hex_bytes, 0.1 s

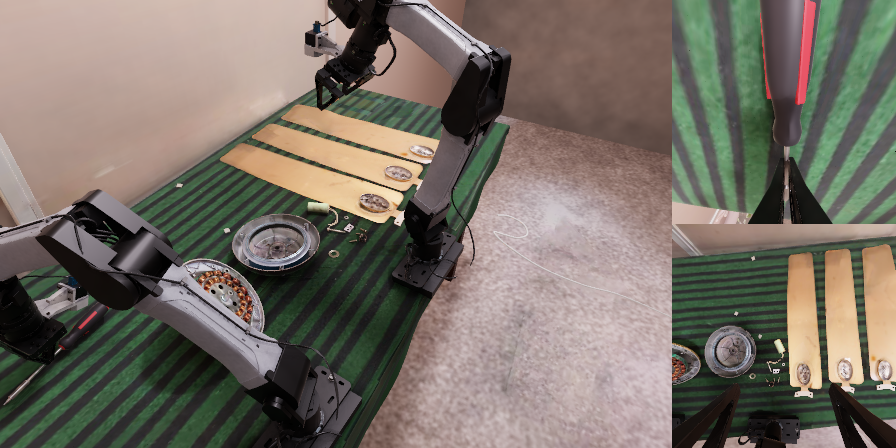R -3 385 921, -40 88 26, 56 1 83, 95. L -510 668 457, -6 100 5, 92 8 -38, 6. Camera 700, 0 63 78, 100 0 0

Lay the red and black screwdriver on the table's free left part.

8008008008008008000007FE8017FA800800800FFF
